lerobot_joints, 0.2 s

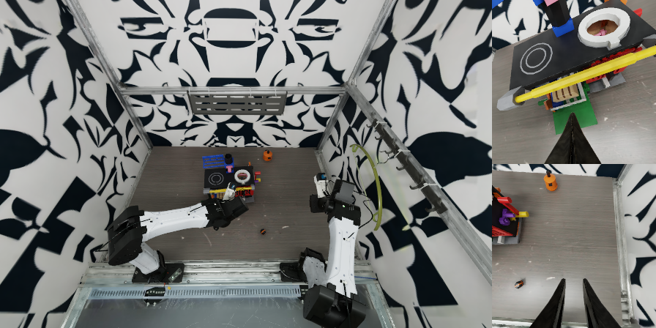R joints -23 52 53 -55 -17 -22, 238 -349 208, 62 4 -79, 7 -100 0, 25. L joints -63 94 66 -40 -42 -36, 260 35 145, 73 5 -69, -20 -94 -28, 0. Camera -129 -46 891, 63 -2 -77, -1 -100 1
{"right_j1.pos": -23.0, "right_j2.pos": 52.0, "right_j3.pos": 52.6, "right_j4.pos": -55.4, "right_j5.pos": -16.8, "right_j6.pos": -21.8, "right_grip.pos": 27, "left_j1.pos": -63.2, "left_j2.pos": 94.1, "left_j3.pos": 65.9, "left_j4.pos": -40.2, "left_j5.pos": -42.2, "left_j6.pos": -36.4, "left_grip.pos": 0}

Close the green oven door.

{"right_j1.pos": -23.0, "right_j2.pos": 52.0, "right_j3.pos": 52.6, "right_j4.pos": -55.4, "right_j5.pos": -16.8, "right_j6.pos": -21.8, "right_grip.pos": 27, "left_j1.pos": -68.5, "left_j2.pos": 96.0, "left_j3.pos": 61.1, "left_j4.pos": -40.2, "left_j5.pos": -49.8, "left_j6.pos": -23.3, "left_grip.pos": 0}
